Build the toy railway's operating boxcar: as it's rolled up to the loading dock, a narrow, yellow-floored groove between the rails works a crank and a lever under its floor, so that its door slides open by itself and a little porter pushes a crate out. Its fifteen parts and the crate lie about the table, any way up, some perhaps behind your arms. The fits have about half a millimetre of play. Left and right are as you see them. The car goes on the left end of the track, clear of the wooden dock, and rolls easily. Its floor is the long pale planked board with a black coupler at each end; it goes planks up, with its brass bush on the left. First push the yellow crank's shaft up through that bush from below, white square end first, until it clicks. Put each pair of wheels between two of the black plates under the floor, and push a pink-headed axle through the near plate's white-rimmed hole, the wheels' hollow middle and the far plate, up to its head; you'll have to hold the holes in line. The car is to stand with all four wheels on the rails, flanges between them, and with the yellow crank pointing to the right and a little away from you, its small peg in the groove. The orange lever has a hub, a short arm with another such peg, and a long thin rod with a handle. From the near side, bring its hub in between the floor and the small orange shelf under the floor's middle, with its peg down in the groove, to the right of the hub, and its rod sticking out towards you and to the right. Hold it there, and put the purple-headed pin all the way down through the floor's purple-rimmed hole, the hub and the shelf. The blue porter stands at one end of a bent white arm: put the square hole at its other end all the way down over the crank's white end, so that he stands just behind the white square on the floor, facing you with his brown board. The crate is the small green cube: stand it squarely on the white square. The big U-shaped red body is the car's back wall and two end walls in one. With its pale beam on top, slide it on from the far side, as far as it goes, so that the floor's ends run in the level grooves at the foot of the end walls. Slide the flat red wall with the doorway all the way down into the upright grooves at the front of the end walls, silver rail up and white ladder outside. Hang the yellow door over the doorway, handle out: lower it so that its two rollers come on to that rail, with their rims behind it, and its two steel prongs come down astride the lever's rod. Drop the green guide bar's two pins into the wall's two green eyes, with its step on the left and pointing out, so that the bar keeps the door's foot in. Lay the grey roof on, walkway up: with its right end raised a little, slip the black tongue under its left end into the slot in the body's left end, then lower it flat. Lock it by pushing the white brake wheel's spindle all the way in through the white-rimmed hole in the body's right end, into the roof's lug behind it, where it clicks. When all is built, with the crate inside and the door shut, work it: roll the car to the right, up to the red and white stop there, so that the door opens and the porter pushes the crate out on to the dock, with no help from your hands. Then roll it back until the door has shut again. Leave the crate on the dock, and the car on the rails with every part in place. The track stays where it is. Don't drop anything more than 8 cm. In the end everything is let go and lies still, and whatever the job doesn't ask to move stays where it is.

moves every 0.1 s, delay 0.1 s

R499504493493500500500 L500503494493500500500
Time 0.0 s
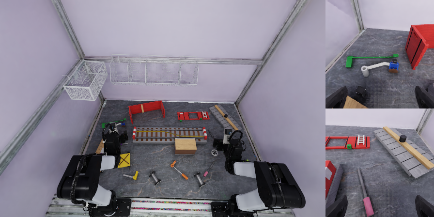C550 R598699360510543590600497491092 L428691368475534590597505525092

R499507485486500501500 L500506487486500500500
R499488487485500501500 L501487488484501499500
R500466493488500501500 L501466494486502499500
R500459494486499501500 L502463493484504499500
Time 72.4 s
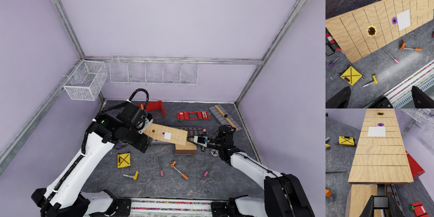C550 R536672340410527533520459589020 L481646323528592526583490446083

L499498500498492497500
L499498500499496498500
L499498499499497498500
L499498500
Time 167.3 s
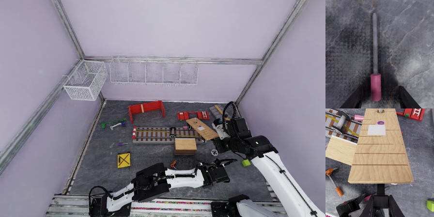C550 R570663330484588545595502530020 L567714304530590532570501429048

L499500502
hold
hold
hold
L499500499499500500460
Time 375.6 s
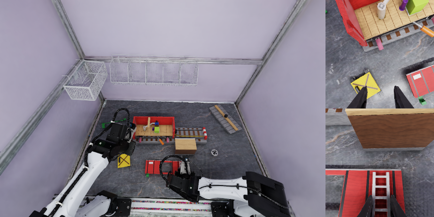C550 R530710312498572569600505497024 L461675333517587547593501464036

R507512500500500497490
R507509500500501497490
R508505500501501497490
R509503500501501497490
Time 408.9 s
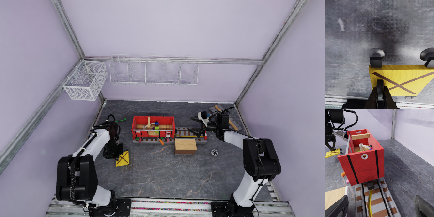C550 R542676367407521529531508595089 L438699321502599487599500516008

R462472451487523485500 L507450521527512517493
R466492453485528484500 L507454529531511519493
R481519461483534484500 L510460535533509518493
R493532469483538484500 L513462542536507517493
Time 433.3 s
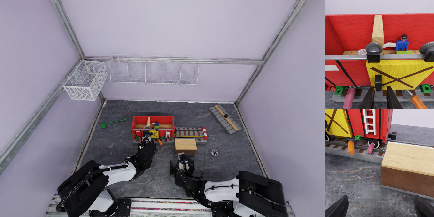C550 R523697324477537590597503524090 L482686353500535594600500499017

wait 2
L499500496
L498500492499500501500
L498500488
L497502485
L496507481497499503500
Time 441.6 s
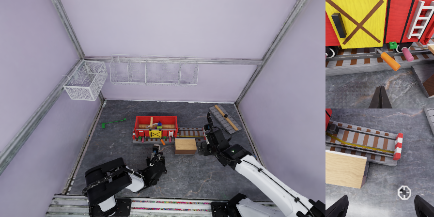C550 R564678335495583555599495516090 L501698337520531593598495481000

R513495483491485505500 L543504529507516503500
R501496488495488504500 L520507532505507504500
R496496492497491503500 L507506525503503504500
R495496496498494502500 L504501510502503502500
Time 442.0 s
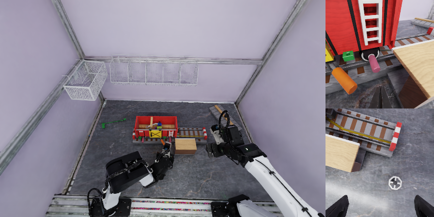C550 R571677331487587547596500526090 L515701344533527590594499466000

R496496497499496502500 L503499503502503500500
R497495499500497502500
R498496499
R499496500
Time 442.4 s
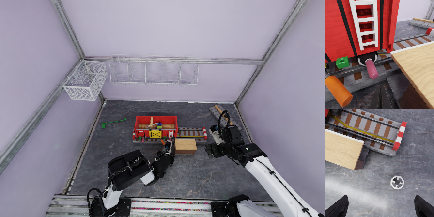C550 R570677330485588546595501530090 L517700346535526590593500464000

R499497499 L498501499
R499498499 L498502499
L497502499
L497503499
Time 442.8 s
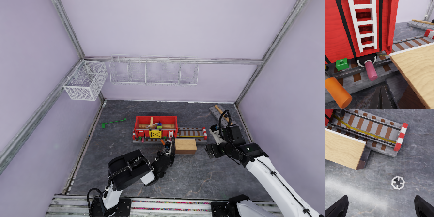C550 R569676330483587546595502531090 L517700346536525590593499463000

L498502499
L498502499
L499502499
hold
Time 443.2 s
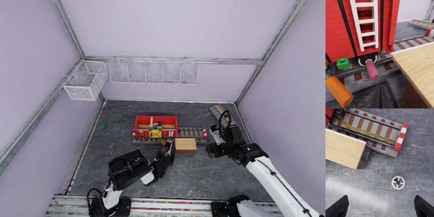C550 R569676330483587546595502531090 L516700346535525590593500464000

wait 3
L500501504499499501500
L499502508
L499501511
L501500512
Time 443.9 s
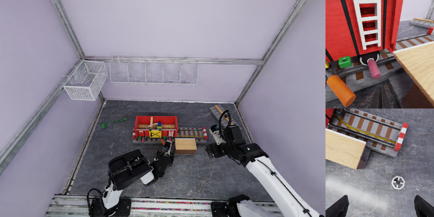C550 R569676330483587546595502531090 L515701346534526590593500464000

L504498511
L505498510
L504499509
L504499509
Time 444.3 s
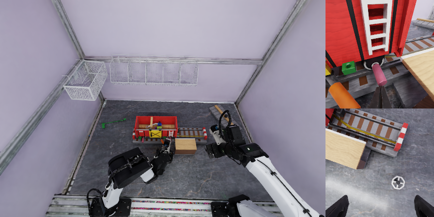C550 R569676330483587546595502531090 L515701349533526591594500465000

L504498508
L504497507
L503497506
L503496505
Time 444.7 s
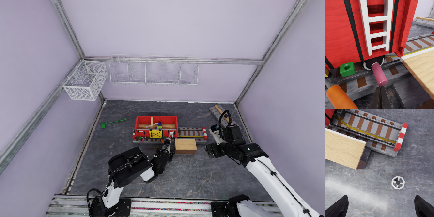C550 R569676330483587546595502531090 L515702350535527590593500464000

L503496505
L503496505
L502496505
L501496504
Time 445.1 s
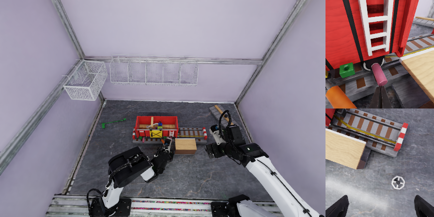C550 R569676330483587546595502531090 L516702350535527590593501463000

L500496504
L500496504
L499497504
L499497504
L499496495502498500500
L499496486502497500500
L497495480501497500500
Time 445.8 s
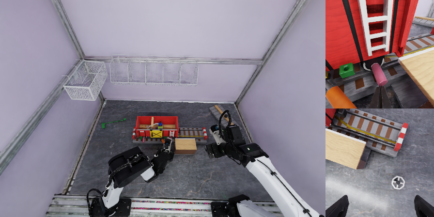C550 R569676330483587546595502531090 L516702350535528590593501463000

L493495476
L488496471500497507500
L485494470501497514500
L477483459502498518500
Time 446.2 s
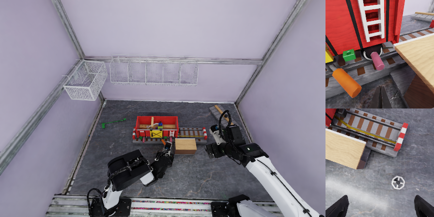C550 R569676330483587546595502531090 L514702343532529590593507464000

L468475451502500520500
L442484470499490513500
L423499496496480505500
L411519518496470515500
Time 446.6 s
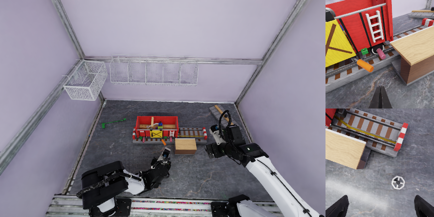C550 R569676330483587546595502531090 L506693333529530591592517465000

L410527523497467525500
L430518518500472533500
L444512513500477540500
L462502509500483537500
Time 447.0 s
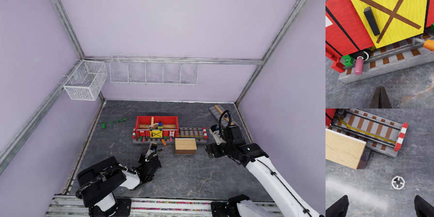C550 R569676330483587546595502531090 L480701342493534594592538493000

L472495506500487533500
L480494501500491525500
L485496498500494518500
L489498497500496512500
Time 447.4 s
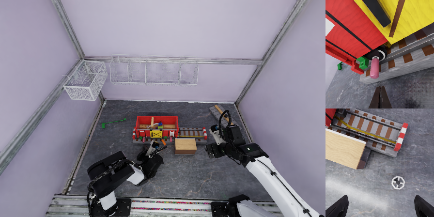C550 R569676330483587546595502531090 L474701346474528592578563503000

L492498497501497507500
L494497498501497504500
L495496498502497502500
L495496498502497501500
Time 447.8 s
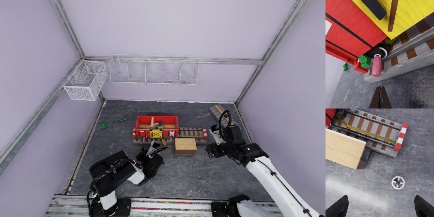C550 R569676330483587546595502531090 L472701346471527592573568503000

L496496498
L498497498
L499498498
hold
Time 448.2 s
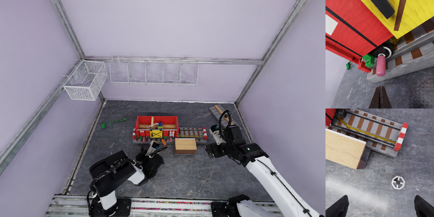C550 R569676330483587546595502531090 L471701345468525591572569506000

hold
hold
hold
hold
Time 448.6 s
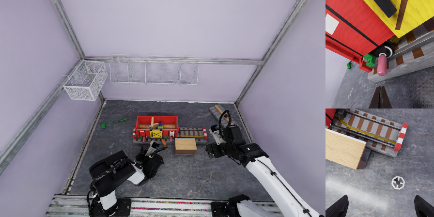C550 R569676330483587546595502531090 L471700345468525591572569506000

hold
hold
hold
L501500505501502499500
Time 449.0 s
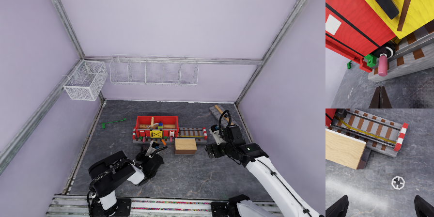C550 R569676330483587546595502531090 L471700345468525591572569506000

L503498510502503498500
L504499512501503499500
L503502512500503500500
L503505511499503501500
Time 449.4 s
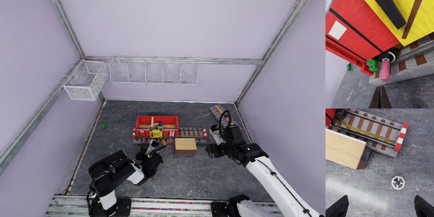C550 R569676330483587546595502531090 L471699347469524592574567508000

L504504512498503501500
L504504512498503501500
L505503513499503501500
L505504510499503501500
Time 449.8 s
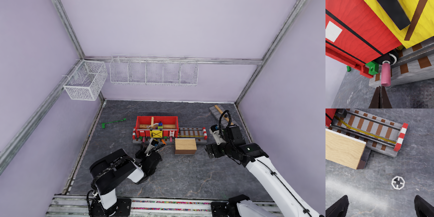C550 R569676330483587546595502531090 L470699349468524592573568507000

L506504508499503500500
L506502508
L506502507
L506502507
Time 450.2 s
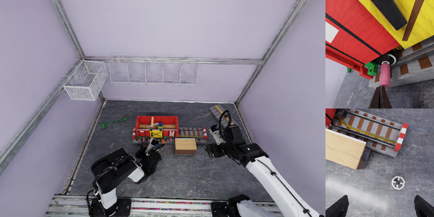C550 R569676330483587546595502531090 L470699349468524592572569507000

L506502507
L506502507
L505501505
L504500503
